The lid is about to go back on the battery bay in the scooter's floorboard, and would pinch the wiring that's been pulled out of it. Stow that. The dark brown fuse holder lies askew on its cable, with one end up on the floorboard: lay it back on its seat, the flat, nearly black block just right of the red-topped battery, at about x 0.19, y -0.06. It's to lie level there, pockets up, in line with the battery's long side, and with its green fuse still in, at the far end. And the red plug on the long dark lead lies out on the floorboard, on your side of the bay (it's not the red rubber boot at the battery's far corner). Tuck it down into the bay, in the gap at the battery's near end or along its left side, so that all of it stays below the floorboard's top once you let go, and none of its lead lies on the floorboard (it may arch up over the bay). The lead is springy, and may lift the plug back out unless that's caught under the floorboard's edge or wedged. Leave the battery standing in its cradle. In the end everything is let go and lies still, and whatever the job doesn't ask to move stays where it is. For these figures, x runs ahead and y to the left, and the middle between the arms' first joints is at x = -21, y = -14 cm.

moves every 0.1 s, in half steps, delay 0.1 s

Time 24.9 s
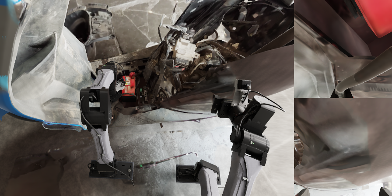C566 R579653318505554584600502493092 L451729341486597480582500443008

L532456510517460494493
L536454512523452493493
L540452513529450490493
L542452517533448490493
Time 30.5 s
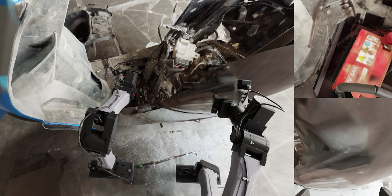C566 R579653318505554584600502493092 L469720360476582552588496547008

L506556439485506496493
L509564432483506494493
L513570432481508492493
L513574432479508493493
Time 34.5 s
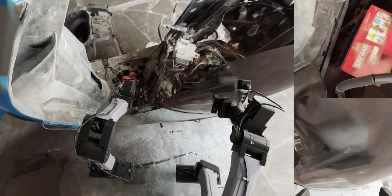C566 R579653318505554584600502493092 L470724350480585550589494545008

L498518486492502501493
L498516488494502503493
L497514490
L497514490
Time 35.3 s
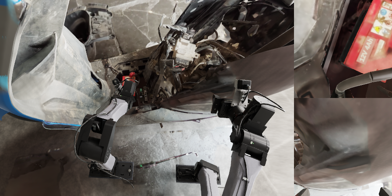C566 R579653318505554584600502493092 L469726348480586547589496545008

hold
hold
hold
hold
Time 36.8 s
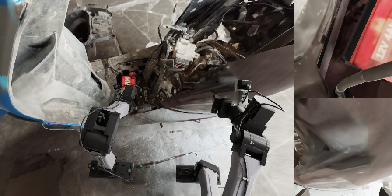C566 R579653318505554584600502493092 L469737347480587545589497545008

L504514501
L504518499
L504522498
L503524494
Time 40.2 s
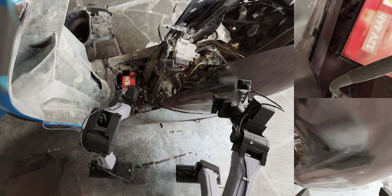C566 R579653318505554584600502493092 L472736345482587546590496544021

L513372490490524501515
L514358498486534500512
L512354500482540502518
L505360491478544503513
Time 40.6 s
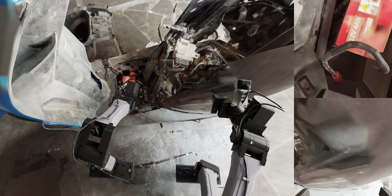C566 R579653318505554584600502493092 L476722344488590542594497534040

L495400480482532504507
L491434475488520504500
L489456475494510503500
L490458487
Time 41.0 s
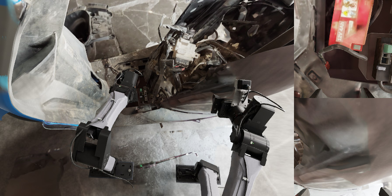C566 R579653318505554584600502493092 L477712343493594534598500520049

L492452499506504501500
L493450505510502501500
L493454509510500499500
L495466509510500499500
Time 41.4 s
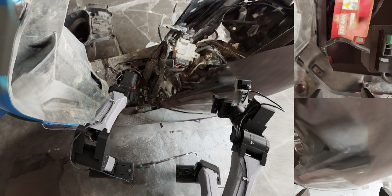C566 R579653318505554584600502493092 L476710341493594533598501517050

L497484506
hold
hold
hold
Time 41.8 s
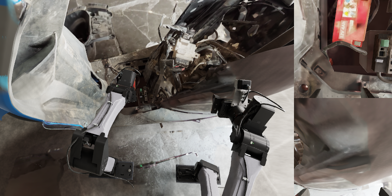C566 R579653318505554584600502493092 L476707341494593536598500517050

hold
hold
hold
hold
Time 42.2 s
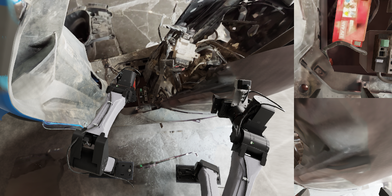C566 R579653318505554584600502493092 L476707341494593536598500517050

hold
hold
hold
hold
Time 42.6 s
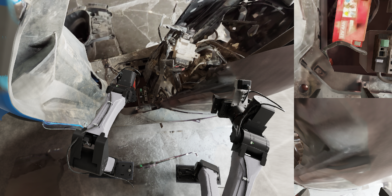C566 R579653318505554584600502493092 L476707341494593536598500517050

hold
hold
hold
hold
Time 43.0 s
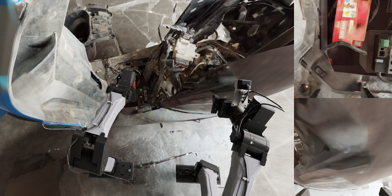C566 R579653318505554584600502493092 L476707341494593536598500517050

done
